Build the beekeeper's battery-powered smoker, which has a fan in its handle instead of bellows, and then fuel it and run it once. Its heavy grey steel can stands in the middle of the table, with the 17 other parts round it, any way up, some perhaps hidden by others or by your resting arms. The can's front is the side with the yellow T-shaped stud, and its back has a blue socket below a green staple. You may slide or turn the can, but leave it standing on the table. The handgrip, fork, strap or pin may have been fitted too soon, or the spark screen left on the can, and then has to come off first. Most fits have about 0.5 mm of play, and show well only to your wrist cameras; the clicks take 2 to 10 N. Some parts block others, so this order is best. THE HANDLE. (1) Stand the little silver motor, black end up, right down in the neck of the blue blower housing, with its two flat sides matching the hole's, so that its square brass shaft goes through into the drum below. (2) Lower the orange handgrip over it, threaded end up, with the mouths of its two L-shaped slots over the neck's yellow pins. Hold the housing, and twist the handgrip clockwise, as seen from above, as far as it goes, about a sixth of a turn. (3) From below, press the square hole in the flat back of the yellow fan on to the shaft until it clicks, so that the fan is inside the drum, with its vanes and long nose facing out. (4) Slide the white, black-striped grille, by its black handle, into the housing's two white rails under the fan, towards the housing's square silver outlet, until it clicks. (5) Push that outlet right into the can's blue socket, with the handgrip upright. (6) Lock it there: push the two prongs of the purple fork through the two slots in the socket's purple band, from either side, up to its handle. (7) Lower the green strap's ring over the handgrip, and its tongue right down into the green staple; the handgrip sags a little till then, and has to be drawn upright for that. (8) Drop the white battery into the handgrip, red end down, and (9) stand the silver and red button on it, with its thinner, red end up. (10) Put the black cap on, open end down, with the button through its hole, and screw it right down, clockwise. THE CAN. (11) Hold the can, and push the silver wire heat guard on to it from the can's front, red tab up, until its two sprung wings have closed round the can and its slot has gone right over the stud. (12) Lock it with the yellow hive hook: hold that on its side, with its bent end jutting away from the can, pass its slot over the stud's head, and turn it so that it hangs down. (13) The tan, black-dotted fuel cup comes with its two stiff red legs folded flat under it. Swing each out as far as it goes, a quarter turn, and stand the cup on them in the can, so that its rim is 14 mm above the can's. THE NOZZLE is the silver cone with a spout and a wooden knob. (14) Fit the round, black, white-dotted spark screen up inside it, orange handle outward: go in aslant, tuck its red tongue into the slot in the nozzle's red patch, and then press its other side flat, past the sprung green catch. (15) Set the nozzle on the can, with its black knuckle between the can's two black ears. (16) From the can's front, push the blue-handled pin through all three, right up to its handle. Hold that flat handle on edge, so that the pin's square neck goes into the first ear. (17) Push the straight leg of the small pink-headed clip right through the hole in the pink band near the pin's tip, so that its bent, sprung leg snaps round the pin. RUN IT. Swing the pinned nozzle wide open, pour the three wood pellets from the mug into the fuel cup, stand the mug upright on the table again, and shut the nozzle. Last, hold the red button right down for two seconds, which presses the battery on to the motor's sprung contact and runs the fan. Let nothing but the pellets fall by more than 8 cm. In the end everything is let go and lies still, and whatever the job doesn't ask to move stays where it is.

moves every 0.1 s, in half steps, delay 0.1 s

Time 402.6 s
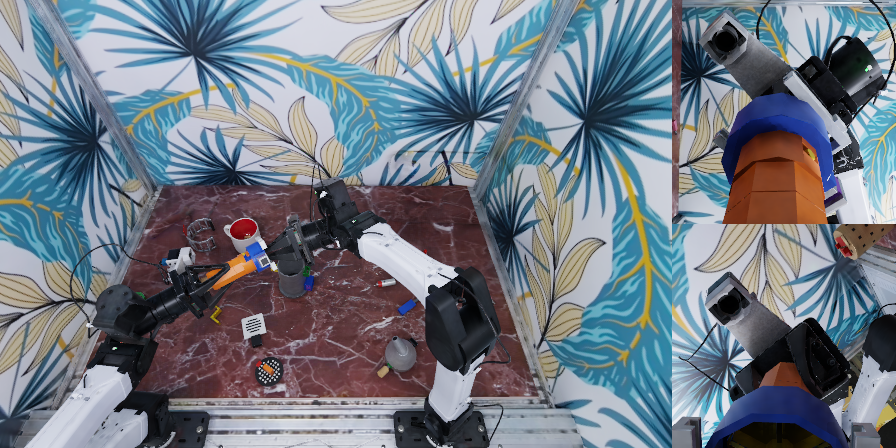C551 R462649348407522470536575444014 L450650338585493552491400501038

R483504475500492500490 L508500491
R483504475500492500490 L508500491
R483504475500492500490 L508500491
R483504475500492500490 L508500491
R483504475500492500490 L508500491
R483504475500492500490 L508500491
R483504475500492500490 L508500491
R483504475500492500490 L508500491
R483504475500492500490 L508500491
R483504475500492500490 L508500491
R483504475500492500490 L508500491
R483504475500492500490 L508500491
R492502481500492500490 L508500491
R500500487500492500490 L508500491
R500500487500492500490 L508500491
R498500488493492498490 L508498491
R497500493489494496490 L507498492
R497502493493494498490 L508498494
